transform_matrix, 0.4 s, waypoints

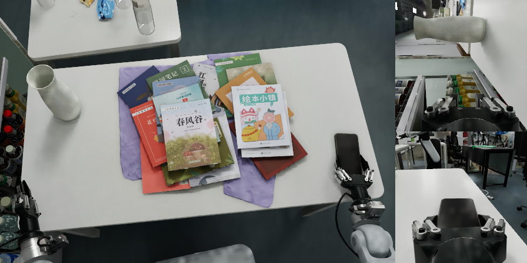R 397 -562 10, 92 -23 -32, -24 -97 0, 78. L 500 464 108, 96 20 -18, -17 -4 -98, 30. Camera 185 -4 1133, 33 -7 -94, -20 -98 0
right matrix: 0.307 -0.244 0.920 0.397 -0.076 -0.970 -0.232 -0.562 0.949 0.001 -0.316 0.010; gripper: 0.078
left matrix: 0.206 -0.171 0.963 0.500 -0.978 -0.043 0.202 0.464 0.007 -0.984 -0.176 0.108; gripper: 0.030

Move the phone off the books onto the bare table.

right matrix: 0.304 -0.243 0.921 0.400 -0.076 -0.970 -0.231 -0.561 0.950 0.000 -0.313 0.012; gripper: 0.060
left matrix: 0.206 -0.170 0.964 0.500 -0.979 -0.043 0.201 0.464 0.007 -0.984 -0.175 0.108
